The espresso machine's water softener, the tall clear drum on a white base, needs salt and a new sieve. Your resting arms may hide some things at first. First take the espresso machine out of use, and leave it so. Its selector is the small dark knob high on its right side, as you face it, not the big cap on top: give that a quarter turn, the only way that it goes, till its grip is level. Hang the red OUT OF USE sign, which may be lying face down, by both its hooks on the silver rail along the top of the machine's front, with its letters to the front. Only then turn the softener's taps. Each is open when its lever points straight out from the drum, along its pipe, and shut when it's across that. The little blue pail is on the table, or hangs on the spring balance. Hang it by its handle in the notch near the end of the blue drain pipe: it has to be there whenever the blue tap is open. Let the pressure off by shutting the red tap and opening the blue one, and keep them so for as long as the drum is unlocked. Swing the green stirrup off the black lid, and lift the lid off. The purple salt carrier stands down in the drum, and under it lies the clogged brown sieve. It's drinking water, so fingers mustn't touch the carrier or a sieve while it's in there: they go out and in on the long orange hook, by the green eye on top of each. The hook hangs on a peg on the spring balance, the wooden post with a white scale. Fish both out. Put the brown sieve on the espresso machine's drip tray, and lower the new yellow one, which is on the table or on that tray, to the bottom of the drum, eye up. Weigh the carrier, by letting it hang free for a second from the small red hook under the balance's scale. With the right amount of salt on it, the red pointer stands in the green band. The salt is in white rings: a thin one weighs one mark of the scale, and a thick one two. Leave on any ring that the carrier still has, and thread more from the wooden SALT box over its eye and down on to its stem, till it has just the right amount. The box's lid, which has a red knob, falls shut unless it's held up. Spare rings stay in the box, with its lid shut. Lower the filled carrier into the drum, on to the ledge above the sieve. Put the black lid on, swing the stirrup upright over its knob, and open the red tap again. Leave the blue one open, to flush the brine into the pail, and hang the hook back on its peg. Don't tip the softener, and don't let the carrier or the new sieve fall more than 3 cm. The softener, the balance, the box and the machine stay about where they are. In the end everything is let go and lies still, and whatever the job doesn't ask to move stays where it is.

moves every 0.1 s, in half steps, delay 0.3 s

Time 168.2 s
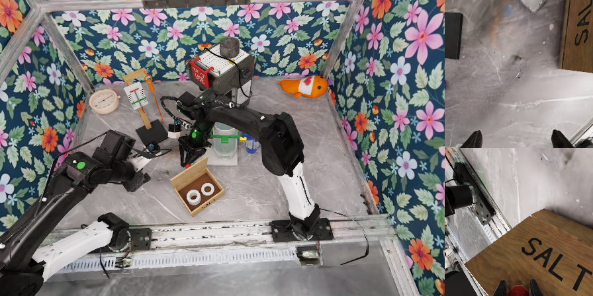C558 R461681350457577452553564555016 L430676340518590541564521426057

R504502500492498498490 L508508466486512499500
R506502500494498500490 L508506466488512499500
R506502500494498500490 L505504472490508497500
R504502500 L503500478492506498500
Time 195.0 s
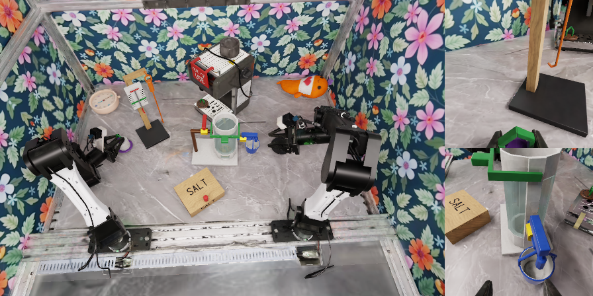C558 R534680376409539514515499599039 L391702394552513584585500447024

R491510566493484488500 L521436485504480502490
R487512563491484487500 L525442481506476502490
R469520556493484484500 L527448479506468500490
R453526550493484482500 L523450481506462502490
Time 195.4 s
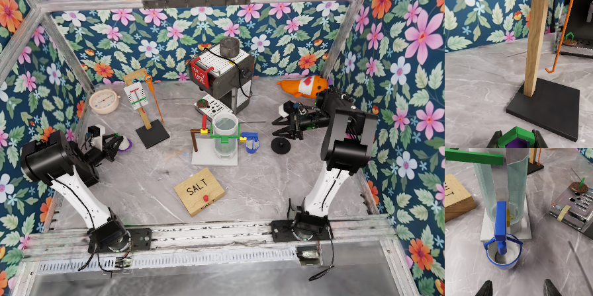C558 R538681389412546509508496600039 L392697392550515586587498450024

R448524537493486484500 L517454483508462502490
R439530523493484484500 L515452485508456504490
R434538507491484484500 L513462485502450502490
R438536501491488485500 L517460485502444500490
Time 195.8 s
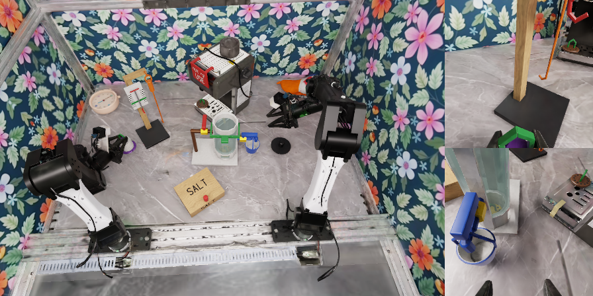C558 R534684399417556501497495600039 L399692387538517591592496462024

R446528503493490490500 L513458491502438500490
R470514508496496496500 L502450506504432498490
R485508511 L495442516504428498490
R492504506 L489450523502424500490
